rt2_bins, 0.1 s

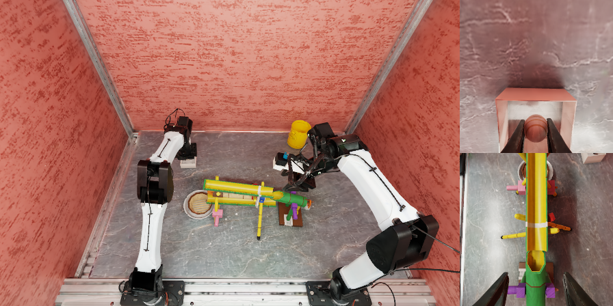R 291 -132 236, 6 58 -81, 100 -9 1, 53. L 547 250 35, 27 0 -96, 8 -100 2, 23. Camera -116 61 883, 63 -1 -77, 0 -100 1

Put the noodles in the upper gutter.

0 128 128 128 128 128 128 110 123 126 140 128 127 123 199
